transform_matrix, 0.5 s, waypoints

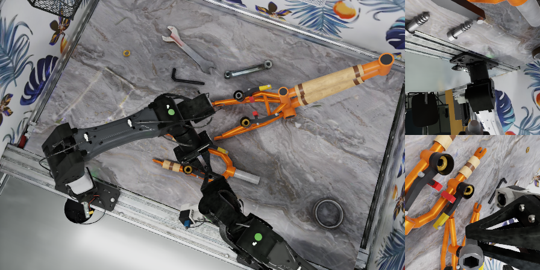R 144 -56 209, 55 48 -68, 36 60 72, 39. L 173 -28 176, -40 -64 -66, 76 -63 14, 12. Camera 15 -73 1181, 23 8 -97, 35 -94 0
right matrix: -0.751 0.362 0.552 0.144 0.642 0.595 0.483 -0.056 -0.154 0.717 -0.680 0.209; gripper: 0.039
left matrix: 0.502 0.765 -0.403 0.173 0.446 -0.629 -0.637 -0.028 -0.741 0.141 -0.657 0.176; gripper: 0.012

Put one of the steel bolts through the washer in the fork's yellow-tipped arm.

right matrix: -0.759 0.355 0.546 0.150 0.630 0.609 0.481 -0.051 -0.162 0.709 -0.686 0.192; gripper: 0.040
left matrix: 0.509 0.764 -0.398 0.173 0.447 -0.629 -0.637 -0.028 -0.736 0.146 -0.661 0.176; gripper: 0.000
